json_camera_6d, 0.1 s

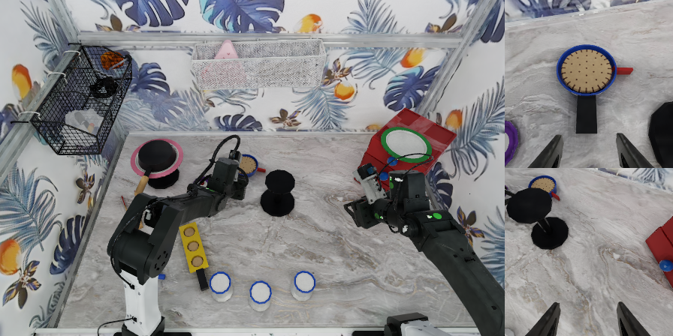R 280 96 805, -30 -5 95, 91 -32 27, 55. L -54 44 997, 22 -17 96, 96 21 -19, 53. Camera 874, 1 -62 -78
{"right": {"position": [0.280, 0.096, 0.805], "rotation": [-0.292, -0.945, -0.146, 0.908, -0.322, 0.269], "gripper": 0.055}, "left": {"position": [-0.054, 0.044, 0.997], "rotation": [0.167, -0.964, -0.208, 0.960, 0.206, -0.187], "gripper": 0.053}}

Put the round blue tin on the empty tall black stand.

{"right": {"position": [0.280, 0.096, 0.805], "rotation": [-0.292, -0.945, -0.146, 0.908, -0.322, 0.269], "gripper": 0.056}, "left": {"position": [-0.059, 0.055, 1.003], "rotation": [0.189, -0.970, -0.155, 0.960, 0.215, -0.180], "gripper": 0.053}}
